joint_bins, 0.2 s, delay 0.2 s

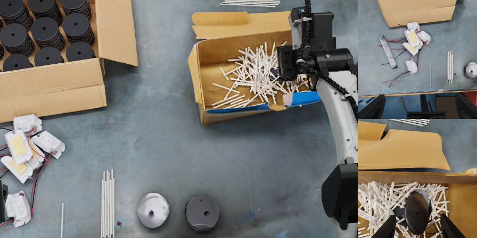R joints 2 146 138 -51 0 -4, 613 -285 95, 51 1 -86, 10 -99 4, 58. L joints 13 77 97 -85 6 12, 268 355 311, 44 -1 -90, 1 -100 2, 94. Camera 119 14 1071, 33 -1 -94, -4 -100 0

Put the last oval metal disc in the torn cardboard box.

128 113 125 117 128 128 160 128 128 128 128 128 128 255
